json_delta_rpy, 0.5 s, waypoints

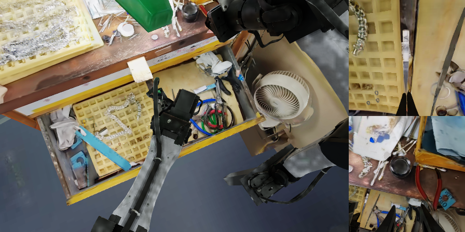R 417 -282 327, 65 -5 -76, 4 -99 10, 33. L 330 -83 54, 37 -5 -93, -19 -98 -2, 0. Camera 158 6 756, 25 -17 -95, -54 -84 1

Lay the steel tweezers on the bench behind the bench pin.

{"right": {"position": {"x": -0.2, "y": -0.1, "z": 0.0}, "grip": 0.38}, "left": {"position": {"x": 8.0, "y": -1.2, "z": -15.4}, "rotation": {"roll": 0.4, "pitch": -0.2, "yaw": -0.5}}}
